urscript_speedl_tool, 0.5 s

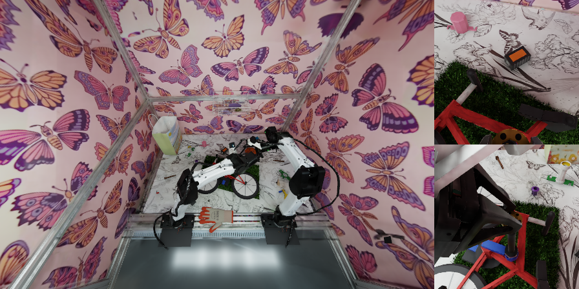R 172 623 448, -88 48 -1, -2 -1 100, 93. L 74 663 443, -18 59 79, 97 0 23, 28. Camera 883, -1 77 64, 100 2 0

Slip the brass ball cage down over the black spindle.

speedl(in_tool([0.000, 0.000, 0.000, 0.00, 0.00, 0.00]), a=5) # right
rq_move(0) # right
speedl(in_tool([-0.024, -0.001, 0.019, 0.00, 0.00, -0.01]), a=5) # left
rq_move(255) # left
